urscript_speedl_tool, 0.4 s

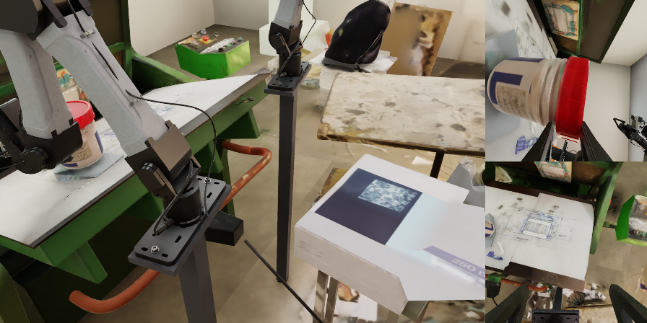R -126 144 1191, -44 88 18, 35 -1 94, 92. L -419 420 742, -14 24 96, -13 -97 22, 31. Camera 559, -2 58 82, 100 4 0

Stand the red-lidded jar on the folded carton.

speedl(in_tool([0.000, 0.000, 0.000, 0.00, 0.00, 0.00]), a=5) # right
rq_move(0) # right
speedl(in_tool([0.000, 0.004, 0.001, -0.02, -0.02, 0.02]), a=5) # left
rq_move(95) # left
